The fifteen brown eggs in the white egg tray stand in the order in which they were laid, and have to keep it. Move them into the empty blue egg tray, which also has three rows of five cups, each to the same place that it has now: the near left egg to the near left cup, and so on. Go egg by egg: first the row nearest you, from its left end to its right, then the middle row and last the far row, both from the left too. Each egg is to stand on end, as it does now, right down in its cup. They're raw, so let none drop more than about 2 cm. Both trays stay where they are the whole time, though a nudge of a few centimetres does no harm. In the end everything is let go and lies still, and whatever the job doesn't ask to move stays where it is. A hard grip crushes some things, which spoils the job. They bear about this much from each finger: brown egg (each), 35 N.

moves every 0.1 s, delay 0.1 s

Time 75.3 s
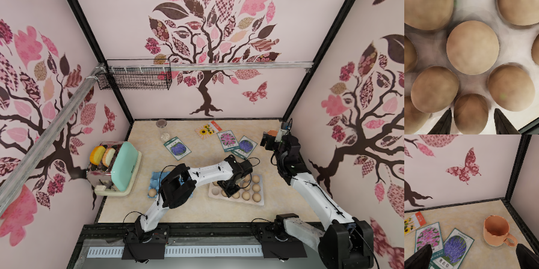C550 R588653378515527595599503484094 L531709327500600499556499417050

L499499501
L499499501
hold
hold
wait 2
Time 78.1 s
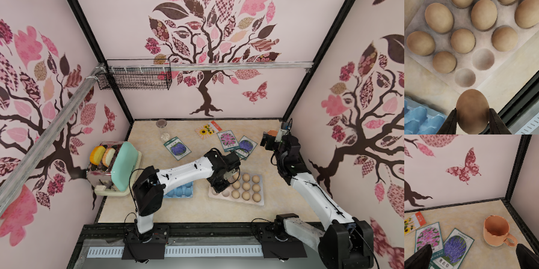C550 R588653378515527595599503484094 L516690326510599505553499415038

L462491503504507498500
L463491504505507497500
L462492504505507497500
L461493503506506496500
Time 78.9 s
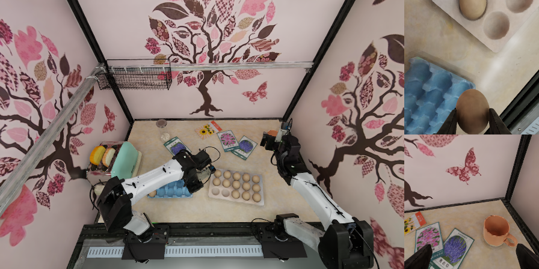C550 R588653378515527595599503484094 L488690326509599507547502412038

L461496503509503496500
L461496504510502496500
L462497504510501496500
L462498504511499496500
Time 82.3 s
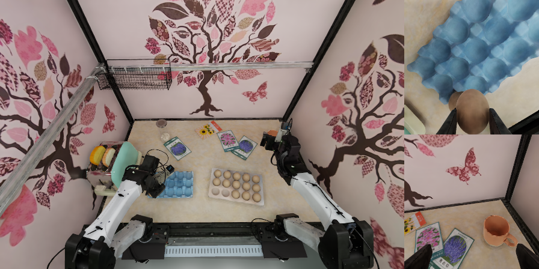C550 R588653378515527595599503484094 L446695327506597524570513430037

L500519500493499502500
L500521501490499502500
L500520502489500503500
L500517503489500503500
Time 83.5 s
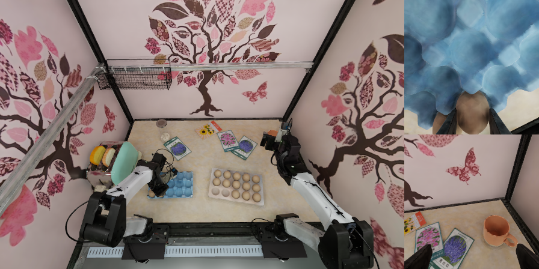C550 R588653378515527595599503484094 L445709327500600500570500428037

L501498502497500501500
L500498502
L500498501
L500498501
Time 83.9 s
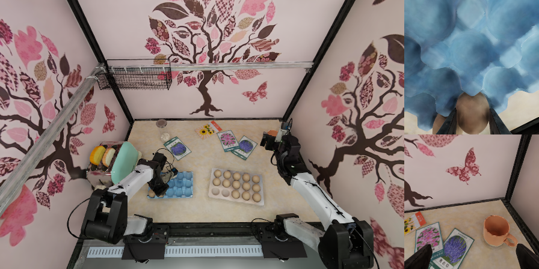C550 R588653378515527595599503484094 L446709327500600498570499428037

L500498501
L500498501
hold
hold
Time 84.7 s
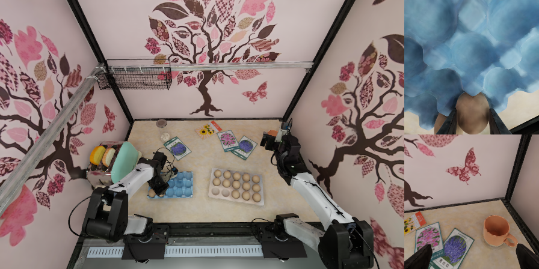C550 R588653378515527595599503484094 L446709328500600497570498428037

L500500499500500501513
L500499500500500500508
hold
L499491500506499499500
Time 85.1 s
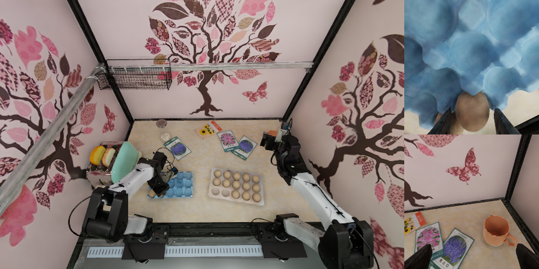C550 R588653378515527595599503484094 L446708328500600497570498428050

L500484499512500498500
L503476498518502496500
L506474494520504495500
L518482492514510496500
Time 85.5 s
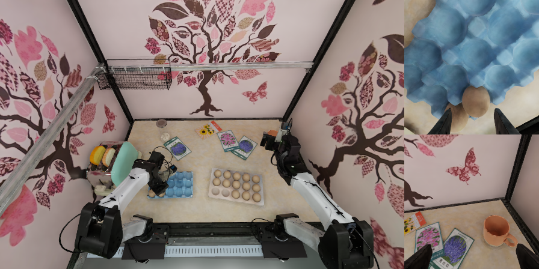C550 R588653378515527595599503484094 L446702329503599512570507428050

L529489493508516498500
L537498495498516500500
L539500498493511501500
L541498503491506502500
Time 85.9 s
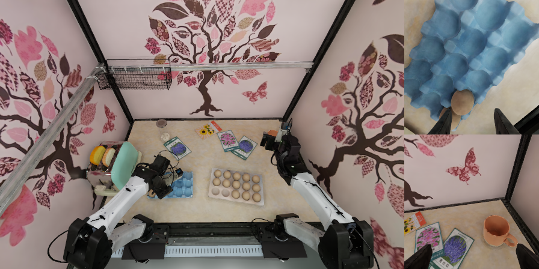C550 R588653378515527595599503484094 L455697326508598517556510418050

L542498504492504502500
L542497502493502503500
L541499500493501503500
L540500499493499504500
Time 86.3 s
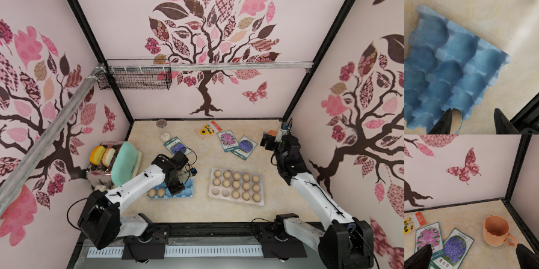C550 R588653378515527595599503484094 L470697327505600507547504412050

L539500499494498504500
L539500498495497504500
L540500498496496504500
L539501497496495503500
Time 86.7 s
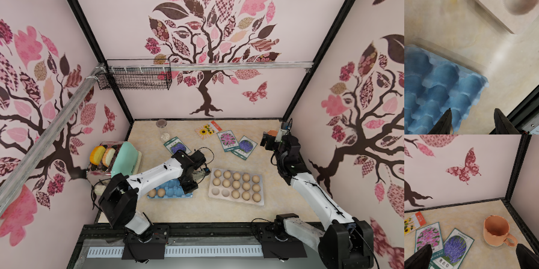C550 R588653378515527595599503484094 L484697327501600501545501411050

L539501497497495503500
L538501496497494503500
L539501496498493503500
L539502496498492502500
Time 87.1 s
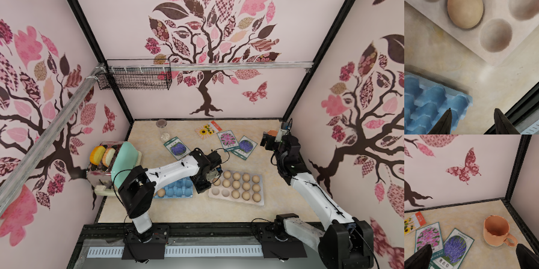C550 R588653378515527595599503484094 L498696327499600499546500411050

L539502496499492502500
L538503496499491502500
L539502496499491502500
L538503496499491501500
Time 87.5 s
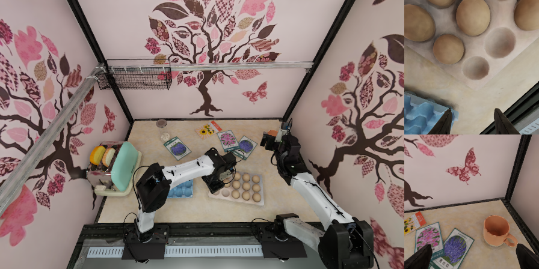C550 R588653378515527595599503484094 L513696327499600499551500414050

L538503496499490501500
L537504495500491500500
L537504495500492499500
L523505495500494500500
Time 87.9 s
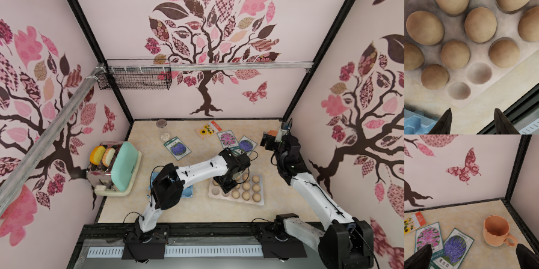C550 R588653378515527595599503484094 L527696327501600500556500417050

L521505496500497499500
L519506496500499499500
L523506497500500498500
L518506496
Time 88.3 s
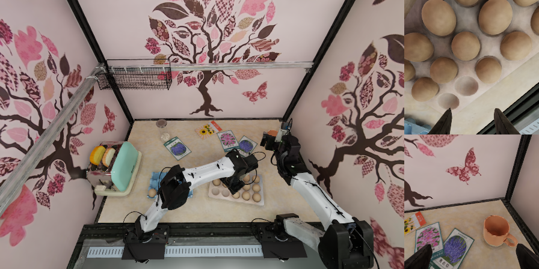C550 R588653378515527595599503484094 L535695326504600502558499418050

L514509496
L510511497499500501500
L510513498
L509514497
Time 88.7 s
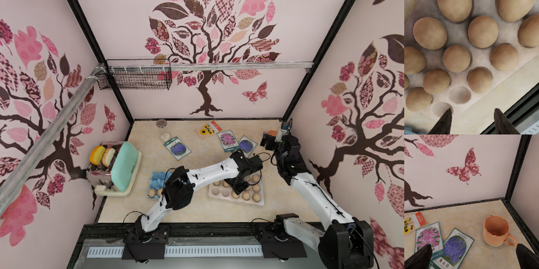C550 R588653378515527595599503484094 L539696326506600502557499418050

L509513497499501500500
L509511497
L510511497
L511510498
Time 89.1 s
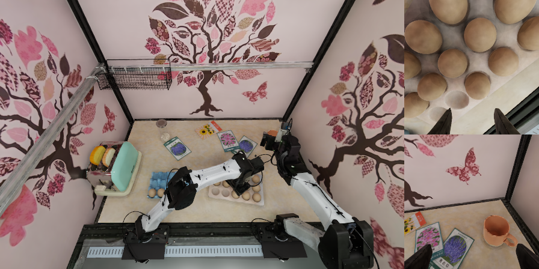C550 R588653378515527595599503484094 L541698326505600502556499417050

L509509498
L506508498
L504507498
L504507498
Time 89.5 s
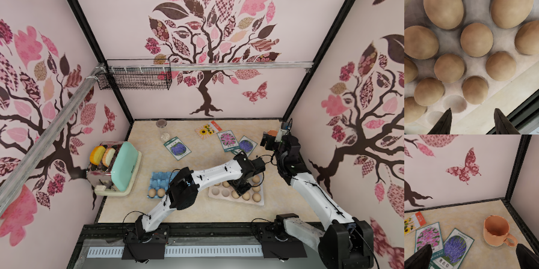C550 R588653378515527595599503484094 L542699326505600502556499417050

L504507498
L504506498
L503505499
L502502500
hold
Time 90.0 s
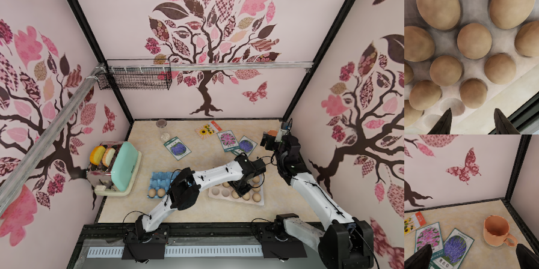C550 R588653378515527595599503484094 L543701325505600502556499417050

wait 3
L500506500500500502500
L500511499499500503500
L500514499499501503500
L498514498499501503500
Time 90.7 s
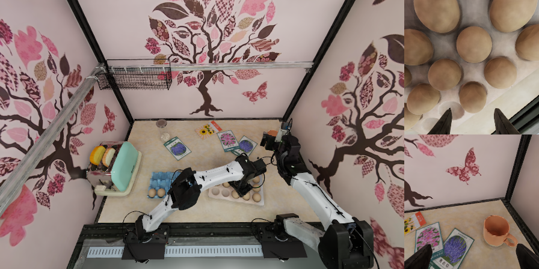C550 R588653378515527595599503484094 L544703325504600501556499417050

L499511498499501503500
L499510498499501503500
L498512498499501503500
L497511498499500503500
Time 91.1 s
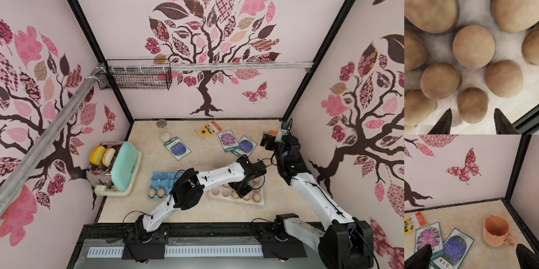C550 R588653378515527595599503484094 L544706325502600500556499417050

L498507499
L498506498
L498507498499501503500
L498505499
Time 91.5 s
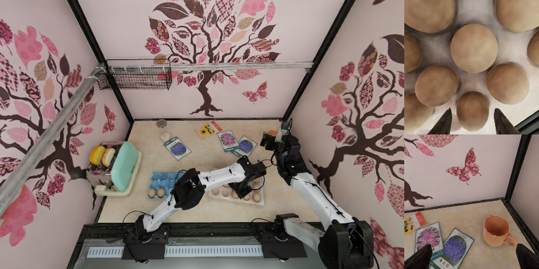C550 R588653378515527595599503484094 L544708325501600500556500417050

L497504499
L496501498
L495500498
L495500498
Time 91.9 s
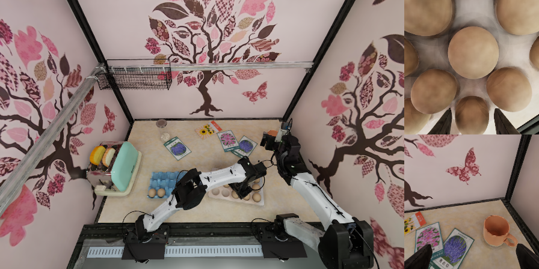C550 R588653378515527595599503484094 L545709325500600500556500417050

L496500498
L496500498
L497500498
L498499499
hold
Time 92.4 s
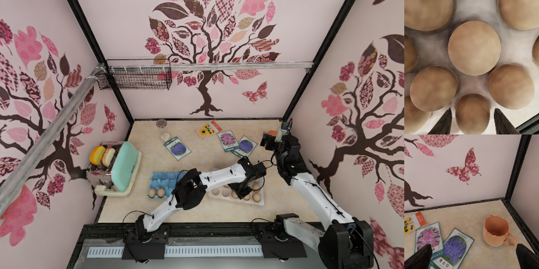C550 R588653378515527595599503484094 L544709325499600499556500417050

hold
hold
L500500500500500499495
L500500500500500499495
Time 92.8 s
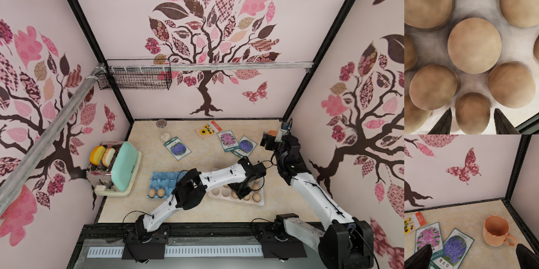C550 R588653378515527595599503484094 L543709325498600499556500417049

L500500500500500499492
L500500501500500499492
L500499501500500499492
L501498501501500499494
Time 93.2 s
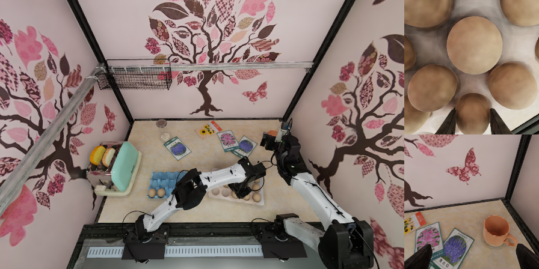C550 R588653378515527595599503484094 L543710325498600499556500417039

L501498501501500499495
L501498501501500499495
L501492501501500498506
L501486500501500497500
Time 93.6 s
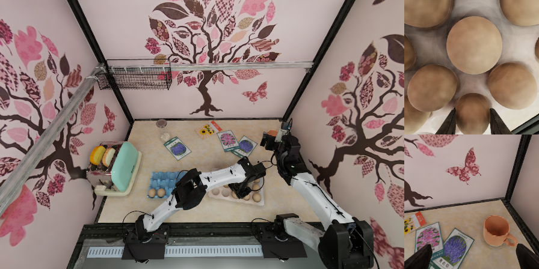C550 R588653378515527595599503484094 L543710325498600499556500417039

L501473500502500494500
L500460500503500492500
L500448501505500489500
L501441502506499488500
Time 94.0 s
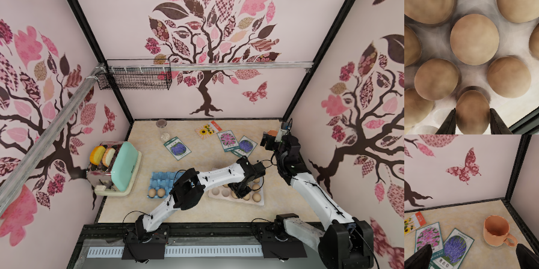C550 R588653378515527595599503484094 L543705324501600500556499417039

L491447501505499490500
L481456501503499493500
L468470501502501497500
L463479502502503499500
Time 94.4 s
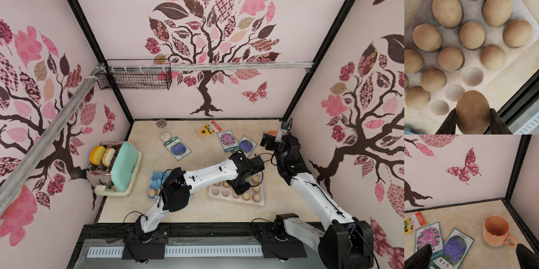C550 R588653378515527595599503484094 L540691323511599504555498417039

L459487506502504500500
L459491508502504500500
L461493508502504499500
L462493507502504498500
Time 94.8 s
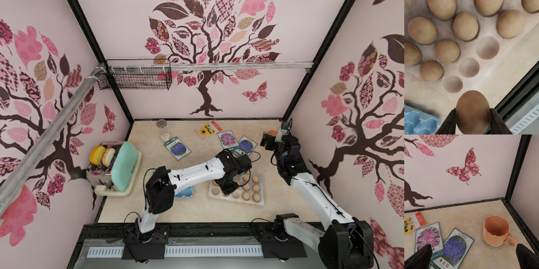C550 R588653378515527595599503484094 L525689323507600503552499415039

L463493507503504497500
L463493507503504497500
L463493507504504496500
L463494507504503496500
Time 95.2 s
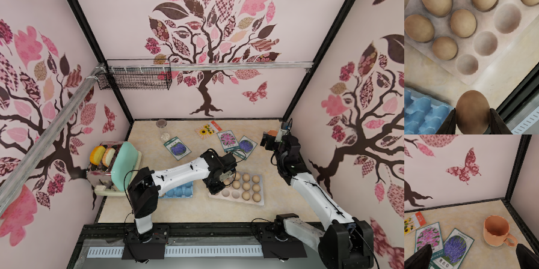C550 R588653378515527595599503484094 L511689324507600504550500413039

L462495507505502496500
L463495507505502496500
L463496507506501496500
L463496507506501495500
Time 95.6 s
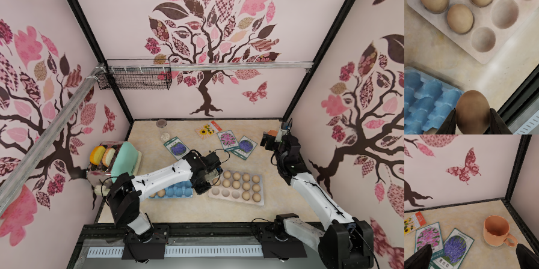C550 R588653378515527595599503484094 L496689324509599506549501413039

L462497507507500495500
L462497507508499495500
L463497507509498494500
L463497507510497494500
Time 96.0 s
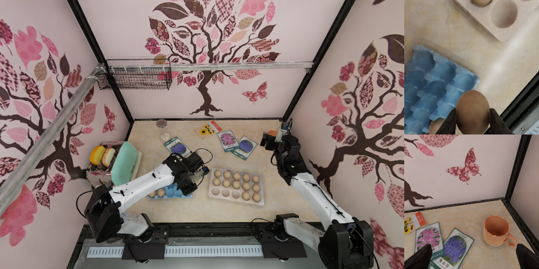C550 R588653378515527595599503484094 L482690324512599511550504414039

L463497507511495494500
L464497507511494495500
L477497507508496496500
L480497508505493498500
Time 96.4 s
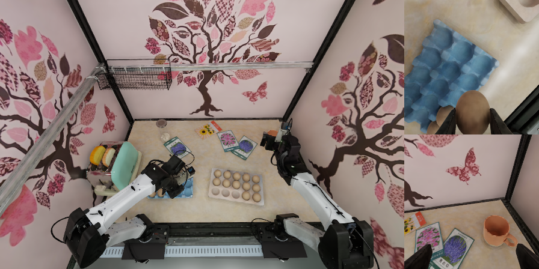C550 R588653378515527595599503484094 L469690324516596521557508418039

L482499508503492499500
L479500507502490499500
L484499505502492499500
L489501504501494500500
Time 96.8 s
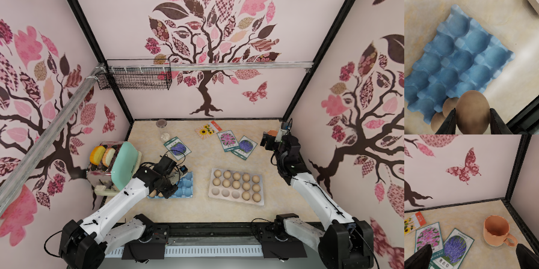C550 R588653378515527595599503484094 L461691325515596525565510424039

L492504503499495501500
L492506503499495501500
L492505505499495501500
L493505505499495501500
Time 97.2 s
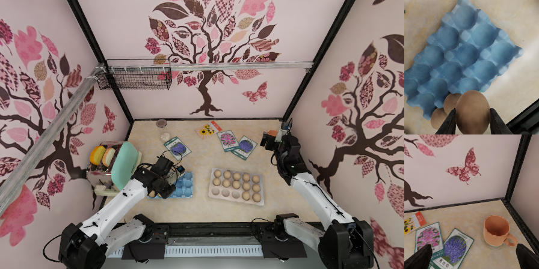C550 R588653378515527595599503484094 L459693325513596524567509426039

L494505506499495501500
L494505506499495501500
L495504506499496500500
L497501506500497500500
